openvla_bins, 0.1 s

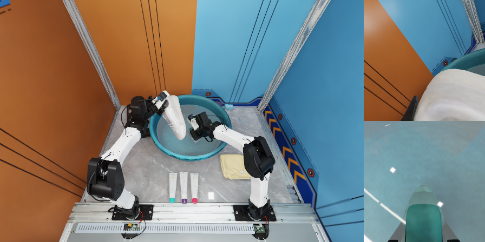R 77 79 960, -33 16 93, 82 -44 36, 44. L -82 -124 791, 62 -59 52, 66 75 6, 15. Camera 882, 0 -64 -77

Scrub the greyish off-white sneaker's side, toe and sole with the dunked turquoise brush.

128 130 130 128 129 129 91 128 128 129 128 128 128 0
